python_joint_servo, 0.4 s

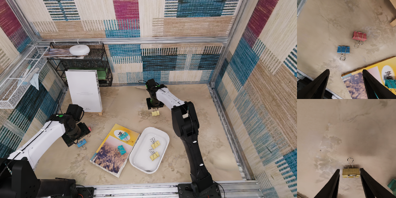R joints 23 135 116 -53 4 12, 495 -113 51, 29 6 -96, 17 -99 -1, 46. L joints -7 77 55 -57 -10 -47, 259 305 115, 19 16 -97, 64 -76 0, 74. Camera -120 -75 884, 63 0 -77, -3 -100 -2
right.servo_j([0.393, 2.360, 2.021, -0.923, 0.071, 0.216])
right.gripper.move(0.046)
left.servo_j([-0.120, 1.345, 0.967, -1.002, -0.182, -0.814])
left.gripper.move(0.074)

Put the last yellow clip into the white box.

right.servo_j([0.391, 2.361, 2.009, -0.924, 0.070, 0.207])
left.gripper.move(0.075)
